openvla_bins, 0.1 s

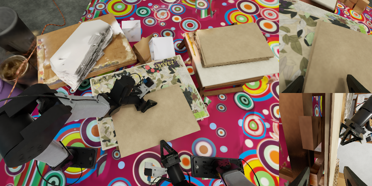R 102 226 558, -33 -75 58, -12 -57 -81, 59. L 57 24 619, 82 1 57, 39 72 -58, 73. Camera 614, -2 -34 -94

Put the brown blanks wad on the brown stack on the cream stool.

128 128 128 128 128 128 158 128 128 128 128 128 128 201
